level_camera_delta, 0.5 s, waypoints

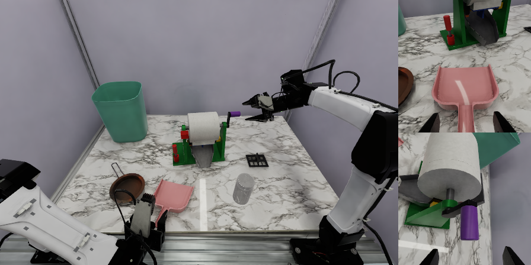R 200 375 588, -83 48 28, -10 -62 78, 60. L -122 527 249, 22 33 92, 97 1 -24, 50. Camera 636, 1 64 77, 100 -1 0

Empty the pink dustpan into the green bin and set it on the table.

R500500500500500500501 L499501498498500500501
